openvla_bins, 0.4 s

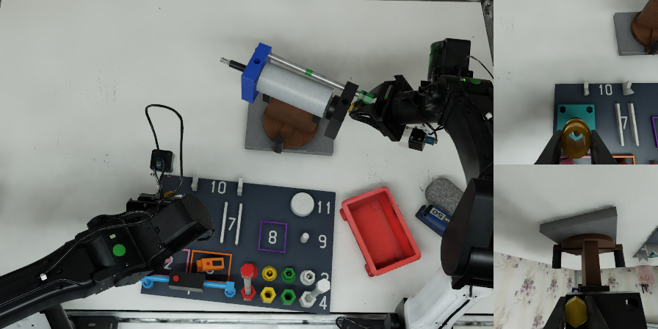R 209 -101 962, -65 -3 76, -42 85 -33, 17. L -131 60 881, 6 -35 94, 99 10 -2, 25. Camera 990, 1 -34 -94

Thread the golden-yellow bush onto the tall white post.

128 128 128 128 128 128 0 129 131 131 128 128 128 0
